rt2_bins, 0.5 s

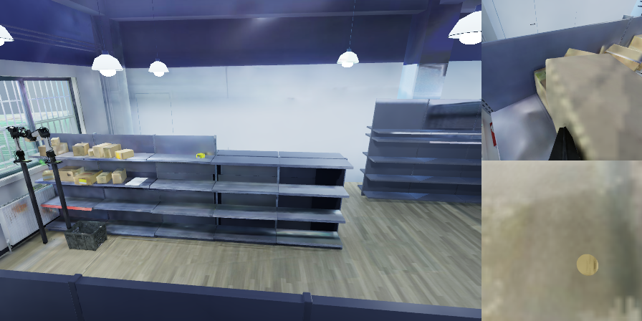R 233 182 302, 89 41 -22, 26 -6 96, 24. L 263 310 316, 77 -56 -30, -58 -82 6, 0. Camera -2938 -3084 1066, 95 10 -30, 10 -99 0

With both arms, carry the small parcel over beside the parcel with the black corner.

0 113 83 128 127 130 112 189 115 81 132 126 123 110 254
